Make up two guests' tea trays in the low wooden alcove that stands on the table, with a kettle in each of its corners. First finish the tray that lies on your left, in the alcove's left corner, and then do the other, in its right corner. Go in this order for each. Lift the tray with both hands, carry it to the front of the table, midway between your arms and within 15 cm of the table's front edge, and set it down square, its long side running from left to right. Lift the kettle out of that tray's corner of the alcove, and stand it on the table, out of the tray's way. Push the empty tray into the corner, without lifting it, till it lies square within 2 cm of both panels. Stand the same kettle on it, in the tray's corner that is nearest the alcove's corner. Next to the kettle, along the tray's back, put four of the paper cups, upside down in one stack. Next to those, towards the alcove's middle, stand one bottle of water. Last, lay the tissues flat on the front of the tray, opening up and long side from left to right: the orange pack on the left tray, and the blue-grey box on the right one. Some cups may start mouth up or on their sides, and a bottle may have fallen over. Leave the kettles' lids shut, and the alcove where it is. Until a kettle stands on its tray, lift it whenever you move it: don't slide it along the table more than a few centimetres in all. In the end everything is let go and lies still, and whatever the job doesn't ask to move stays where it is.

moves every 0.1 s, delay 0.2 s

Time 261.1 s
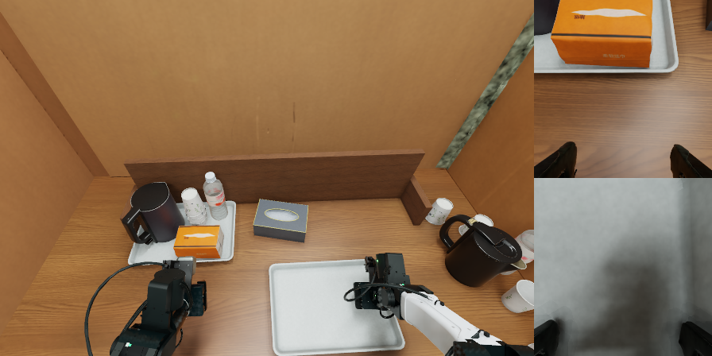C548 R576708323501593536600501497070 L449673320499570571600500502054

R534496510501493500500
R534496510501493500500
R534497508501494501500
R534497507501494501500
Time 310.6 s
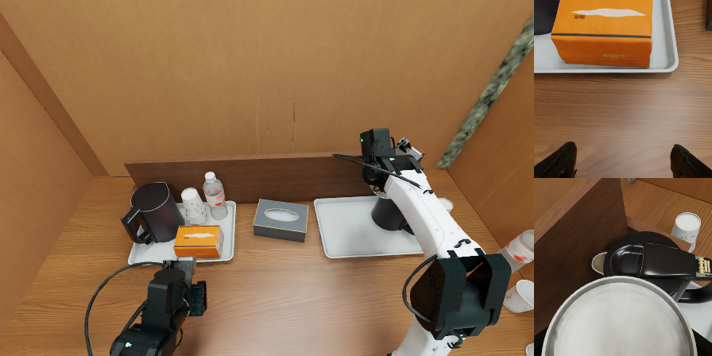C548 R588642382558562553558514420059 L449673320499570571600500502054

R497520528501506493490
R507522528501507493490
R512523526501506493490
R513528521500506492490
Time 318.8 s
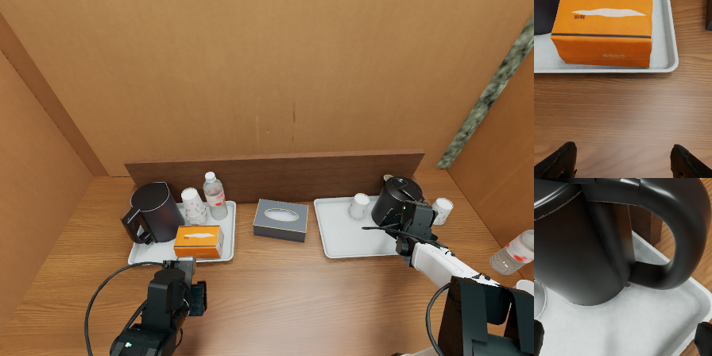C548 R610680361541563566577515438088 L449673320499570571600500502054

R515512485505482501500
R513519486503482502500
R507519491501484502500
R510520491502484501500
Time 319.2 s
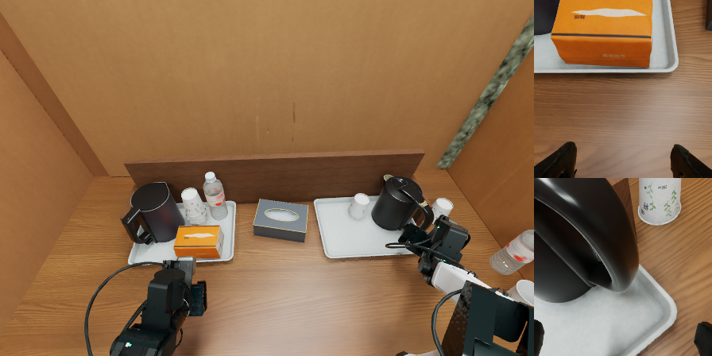C548 R619683355534560573583518447088 L449673320499570571600500502054

R515514492506484500500
R525507496509484497500
R526501502510483496500
R520496507509484495500
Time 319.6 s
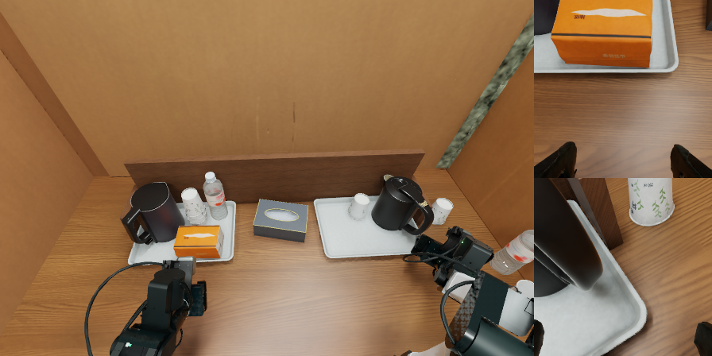C548 R629689350527555579588520457088 L449673320499570571600500502054

R524491514512484493500
R530491517514483491500
R533497520513483492500
R530498523513482491500
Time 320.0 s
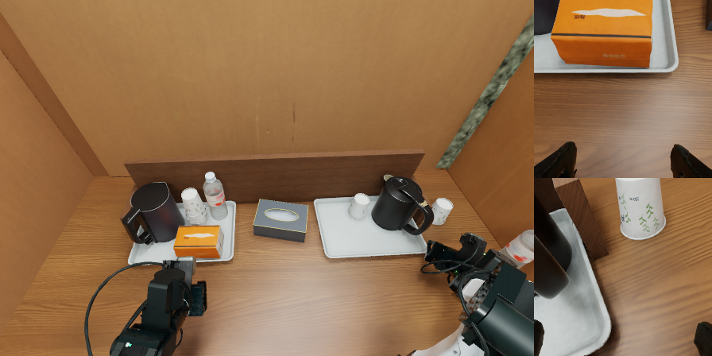C548 R639690351520545587593518469088 L449673320499570571600500502054

R527494529514481489500
R525493530515482489500
R524494531514483489500
R522497530513484489500
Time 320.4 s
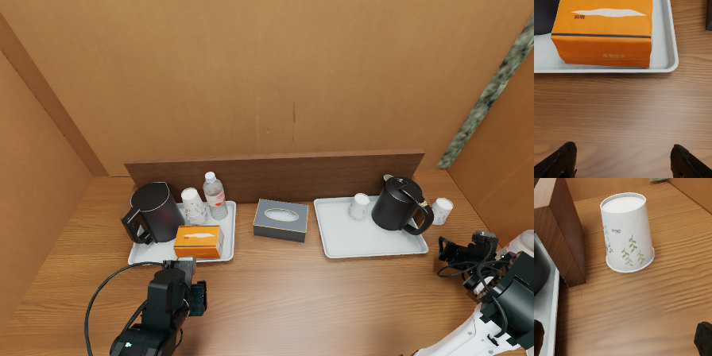C548 R651692359511531594598511484088 L449673320499570571600500502054

R513497520509488492500
R505498520506491496500
R501498521504493497500
R501498525504494497500
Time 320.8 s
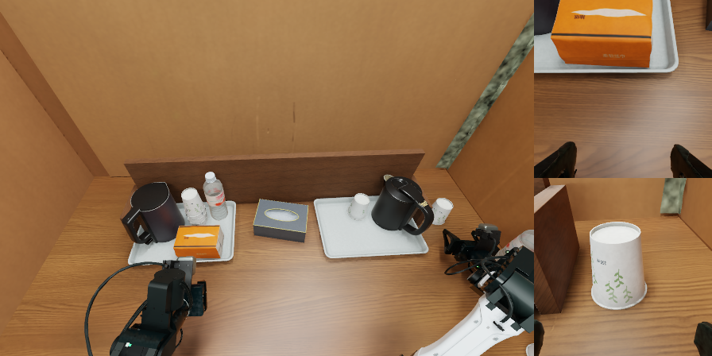C548 R656692366503522598600504496088 L449673320499570571600500502054

R498499523503494499500
R496500521502495500500
R497500518501497500500
R498500516
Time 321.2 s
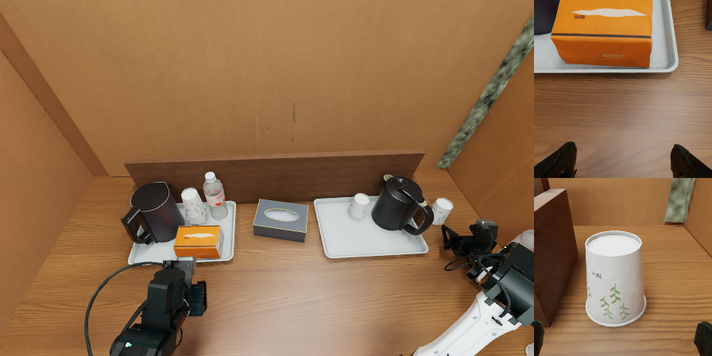C548 R657692372501519598600500499088 L449673320499570571600500502054

R499501515
R501503514
R502504514
R501503514
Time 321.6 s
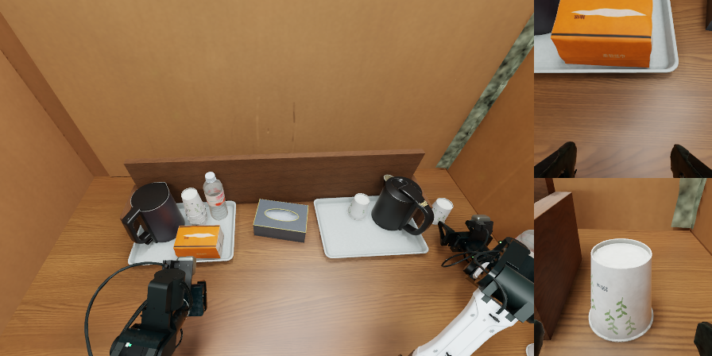C548 R656692375499518598600499501088 L449673320499570571600500502054

R501502511
R502501508
R503501506
R503501506
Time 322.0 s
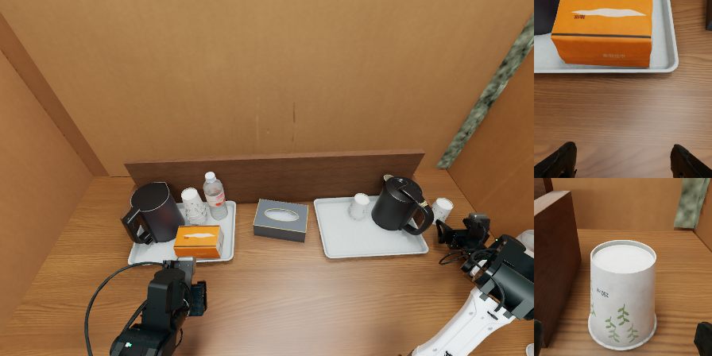C548 R656693377499519598600499501088 L449673320499570571600500502054

R503501506
R503501506
R501502504
R500502503
R500501502
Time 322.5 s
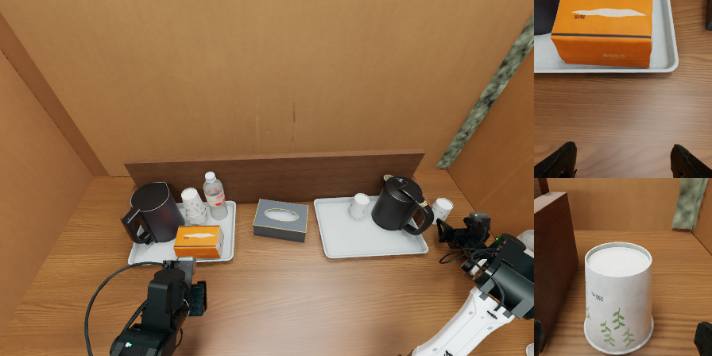C548 R657693378499518598600500501088 L449673320499570571600500502054

hold
hold
hold
R498504513499500501500
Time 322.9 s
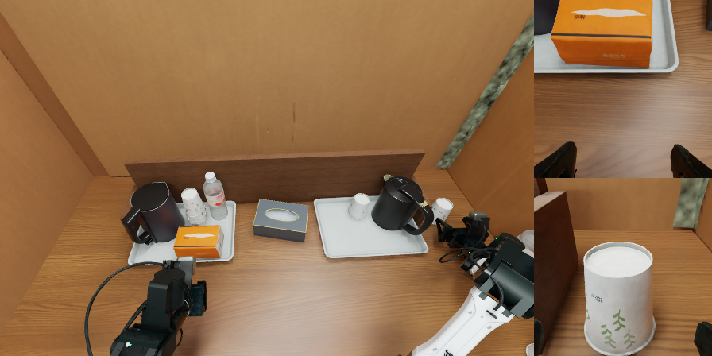C548 R657693379499518598600501501088 L449673320499570571600500502054

R496508526
R495509535
R496509537
R500506531
R503504526
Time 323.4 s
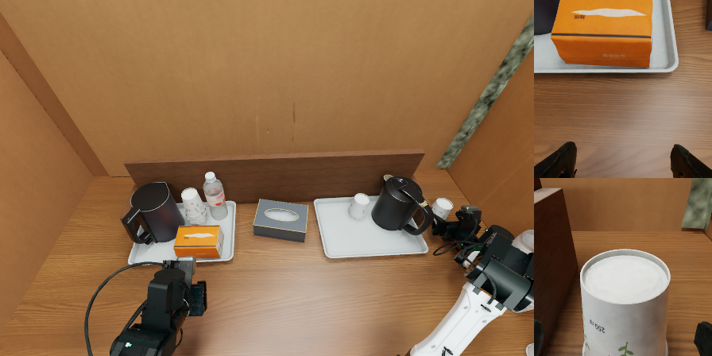C548 R655696388497519598600502503088 L449673320499570571600500502054

R505500513
R505496503
R505496498
R504495498
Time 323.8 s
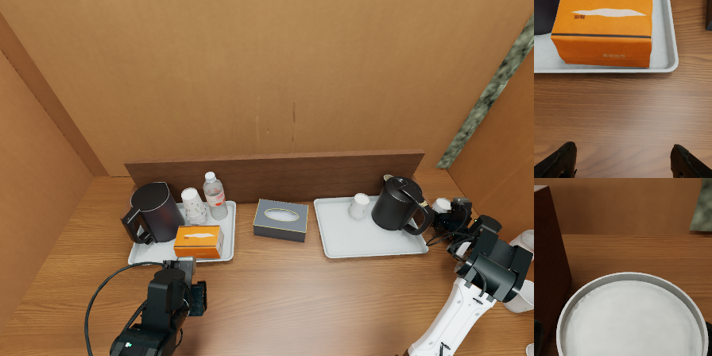C548 R655697396497520598600502502088 L449673320499570571600500502054

R504495498
R504495498
R504495498501501499463
R504495498501501499463
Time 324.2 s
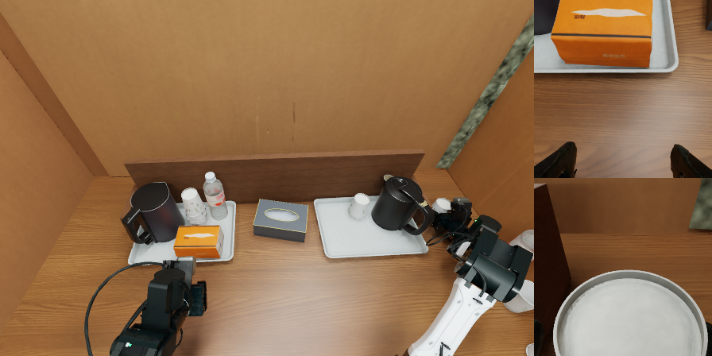C548 R655698396498520598600502502088 L449673320499570571600500502054

R503495498501501499483
R502495499501500499492
R501495499501500499492
R501495499501500499492
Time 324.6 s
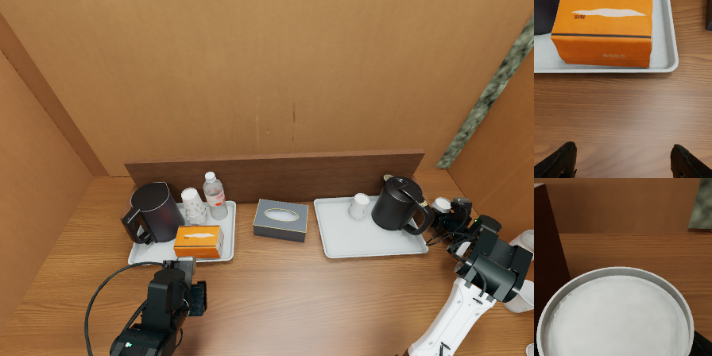C548 R655698396498520598600502502060 L449673320499570571600500502054

R501479499
R500463499502500498490
R505446495503501498490
R511432492504501498490
R516426488503503500490
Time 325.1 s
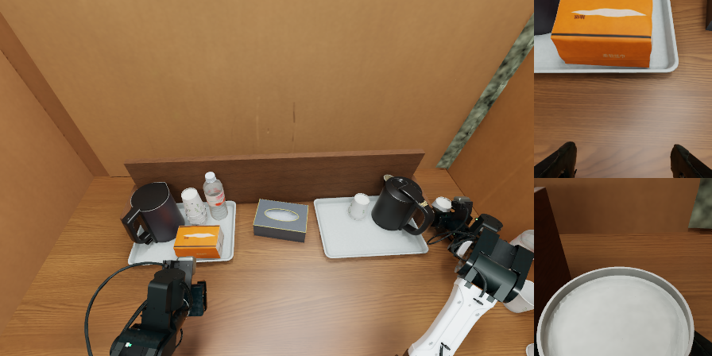C548 R655692396498520598600502502060 L449673320499570571600500502054

R519425486503503501490
R518422487503504501490
R517418487504505500490
R497428490502504501490
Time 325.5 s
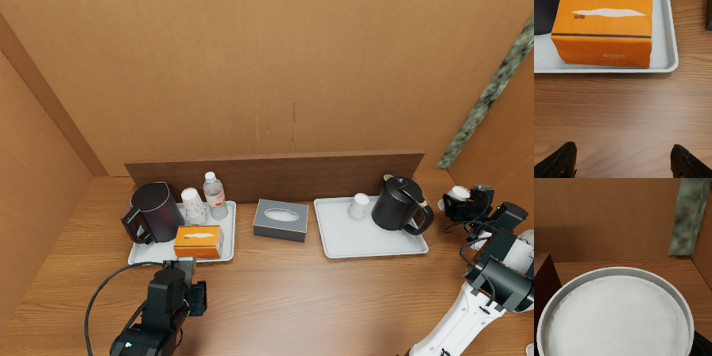C548 R661674392502521598600506497060 L449673320499570571600500502054

R480441492500503503490
R470451494500504503490
R464461496500505503490
R460473498499505503490
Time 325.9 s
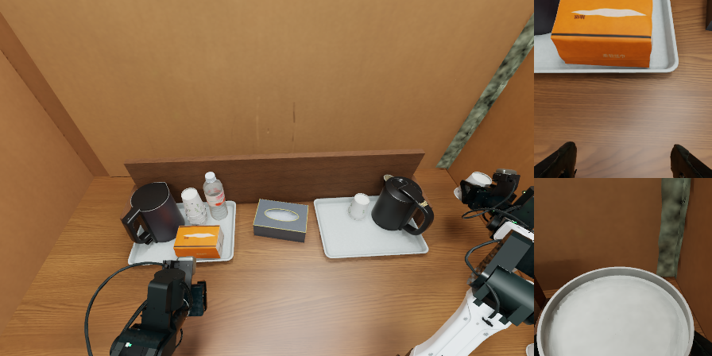C548 R660654389506520598599508492060 L449673320499570571600500502054

R461481497498506504490
R463485497498507503490
R463486497498507503490
R462488497499508502490
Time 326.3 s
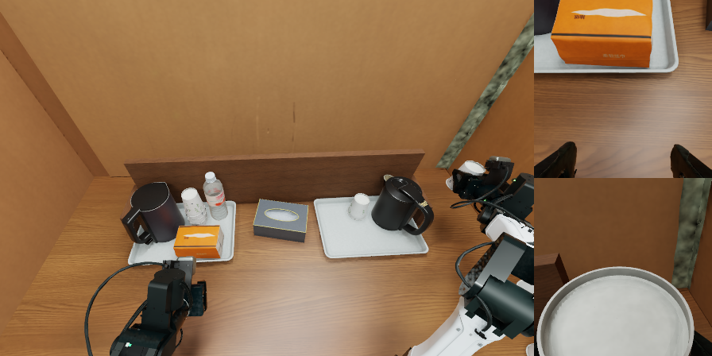C548 R648645389509521597599510489060 L449673320499570571600500502054

R462489497499508502490
R463490497499509501490
R464489498499509501490
R464490498499510501490
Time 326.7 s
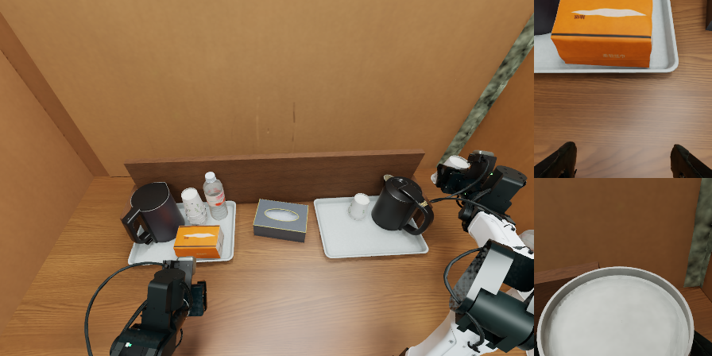C548 R633640390514521597598511483060 L449673320499570571600500502054

R465492498499510501490
R466494498499511501490
R467496498499511500490
R467497499499512500490
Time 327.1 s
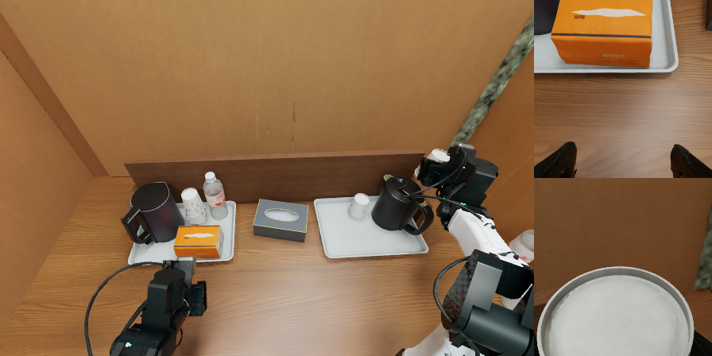C548 R619635392520521596597511477060 L449673320499570571600500502054

R468497499499512500490
R469495502500513500490
R470492504501513499490
R471497508501514499490
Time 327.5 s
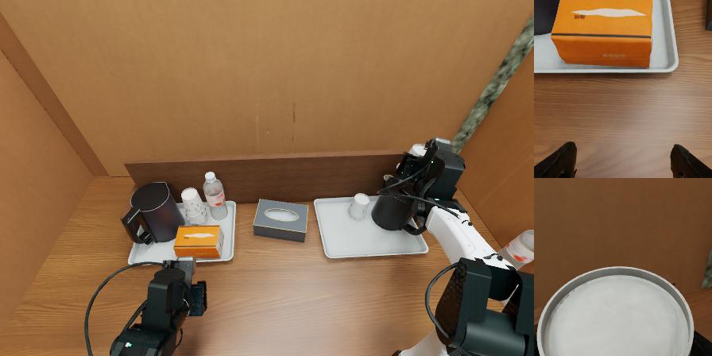C548 R608633395527520594595510471060 L449673320499570571600500502054

R472501512501514498490
R484502511501511499490
R485512510500512499490
R481516509500512498490
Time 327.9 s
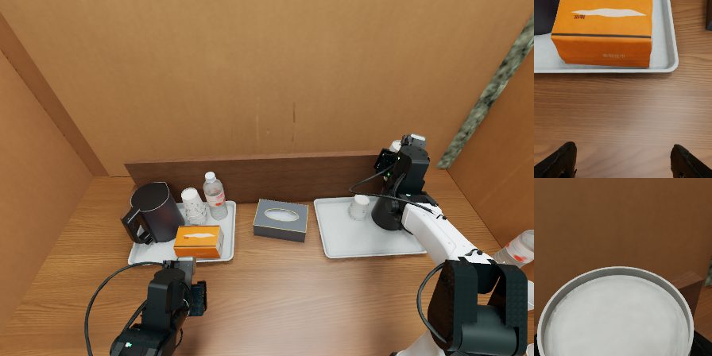C548 R594633399536519591592509462060 L449673320499570571600500502054

R480526506500511498490
R483536503498511497490
R492542498496511498490
R496554496494511497490
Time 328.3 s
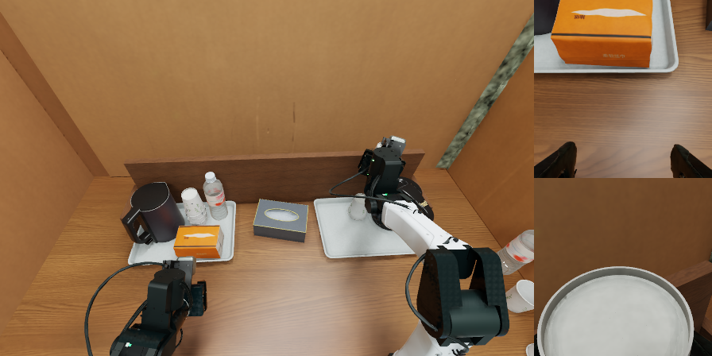C548 R587636401544515589589508455060 L449673320499570571600500502054

R498557496495511496490
R500559495496512495490
R501557494495511495490
R502546493494509495490
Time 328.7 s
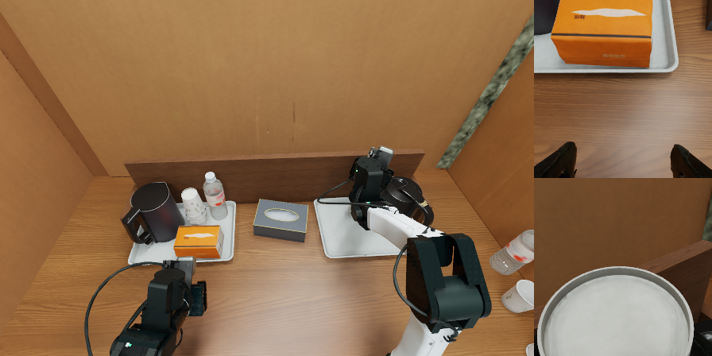C548 R585646402552513585585508447060 L449673320499570571600500502054

R503539493494507496490
R503534494495506497490
R502535494495504497490
R501536494494503497490
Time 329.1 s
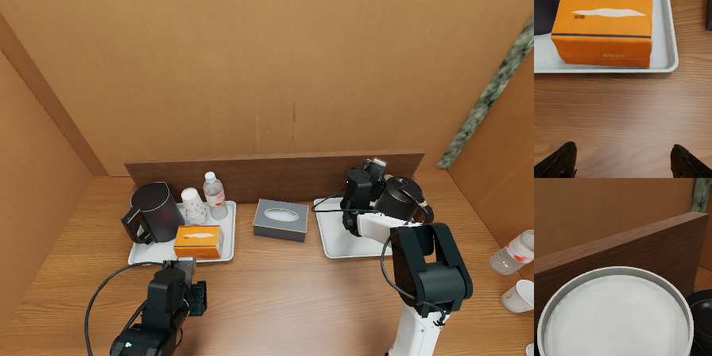C548 R586657401559511580580507440060 L449673320499570571600500502054

R500532495494503497490
R498528496495502497490
R497527497496501498490
R497527498496500498490
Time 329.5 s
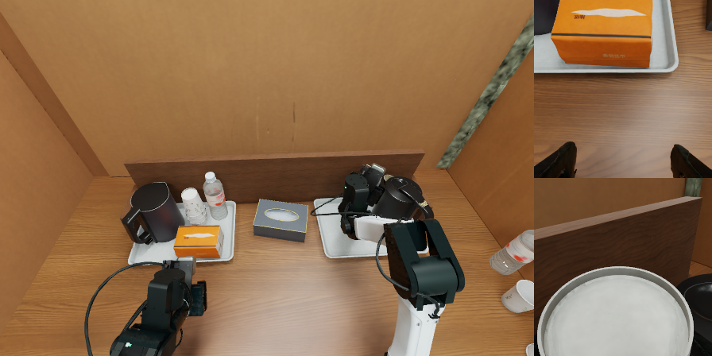C548 R587662401562510578578507437060 L449673320499570571600500502054

R497528498496500498490
R497527498496500498490
R497524497495500498490
R498522496494500498490
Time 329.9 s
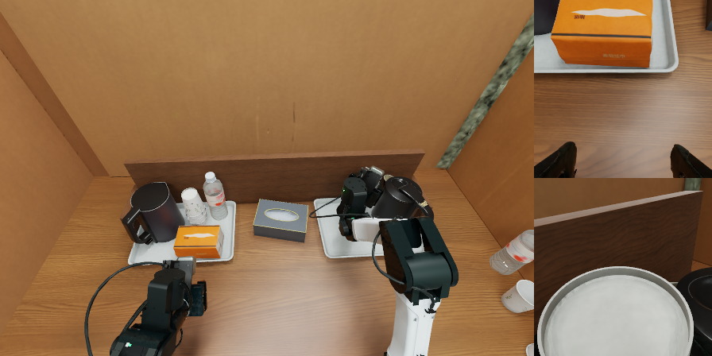C548 R587664401562509578577508437060 L449673320499570571600500502054

R497519496494500498490
R497519496494500498490
R497518496495500498490
R497518496495500498490
R498516497495500498490
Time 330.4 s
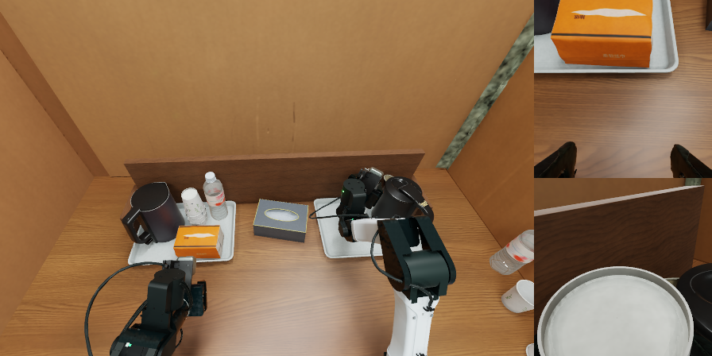C548 R587665401562509578577508437060 L449673320499570571600500502054

R499509498497500498490
R500503499
hold
hold
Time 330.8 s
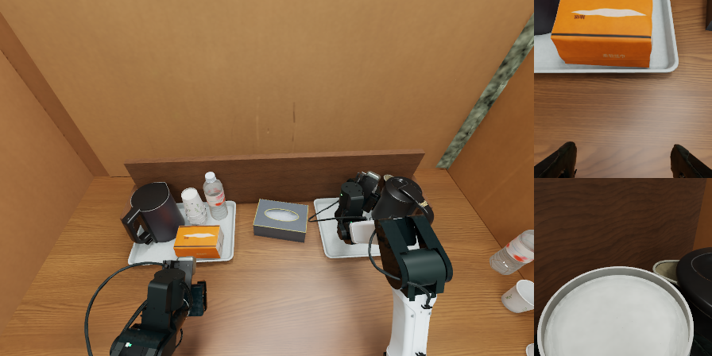C548 R586669401562511577578504437060 L449673320499570571600500502054

hold
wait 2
R500509501498500500490
R500519501497500500490
R500526501496500500490
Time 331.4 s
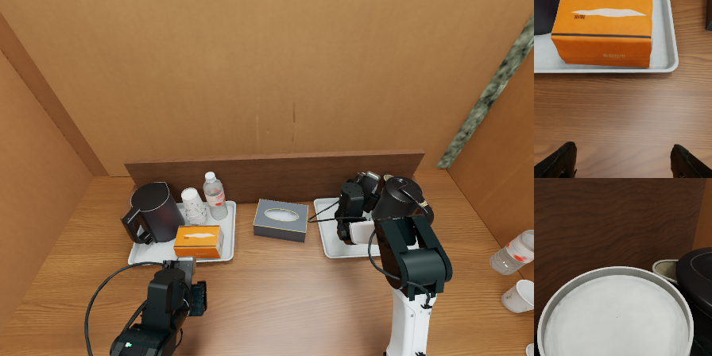C548 R586670401562511577578503437060 L449673320499570571600500502054

R500528501496500500490
R500527500496500500490
R500525500
R500517500
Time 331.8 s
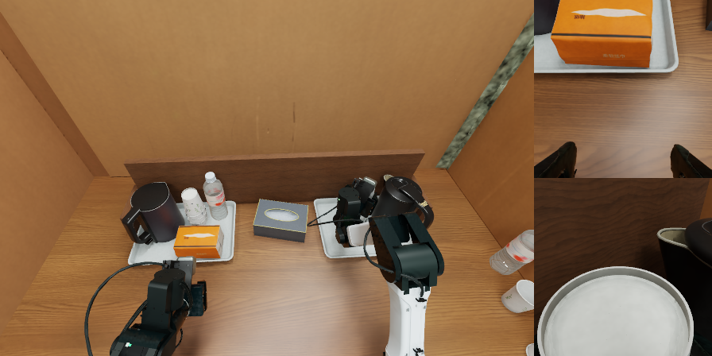C548 R586678401562514577578500437060 L449673320499570571600500502054

R500514500499500500490
R500512500
R500512500499500500490
R500509500
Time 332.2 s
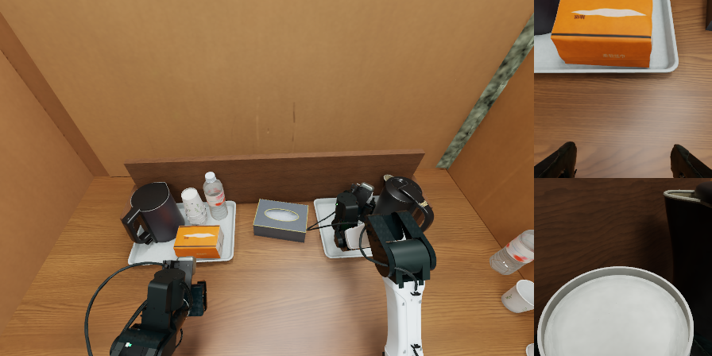C548 R586685401563516576578499437060 L449673320499570571600500502054

R500507500
R500507500
R500510499498500500490
R500505500
